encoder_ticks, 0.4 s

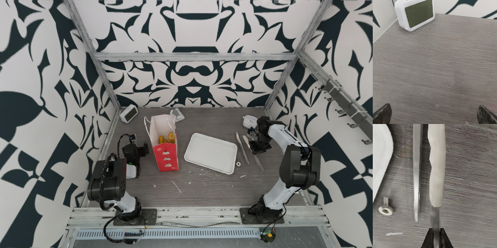R joints -6 99 73 -63 -1 -19, 306 -337 76, 0 0 -100, 22 -98 0, 7. L joints 6 90 19 47 -5 -3, 373 356 60, 89 17 -42, 19 -98 0, 92. Camera -131 69 882, 63 -1 -78, -1 -100 1
1977,3176,2875,1326,2042,1836,7,2111,3073,2264,2578,1995,2018,92

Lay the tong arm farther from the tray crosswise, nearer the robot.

1986,3038,2712,1350,2044,1426,0,2111,3073,2264,2578,1995,2018,92
